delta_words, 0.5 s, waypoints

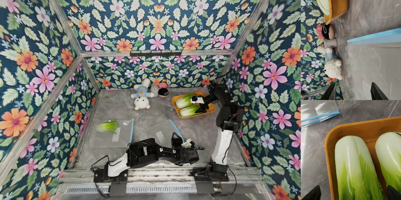R 336 766 558, -57 82 3, -5 -7 100, 83. L 156 823 347, -5 36 93, 0 93 -36, 48. Camera 890, -1 77 64, 100 1 0

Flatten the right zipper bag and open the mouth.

R left 76 up 22 near 60 tipnear 20 cw 25 tipleft 5 open 1 L left 105 away 8 tipnear 25 cw 7 tipright 17 open 1
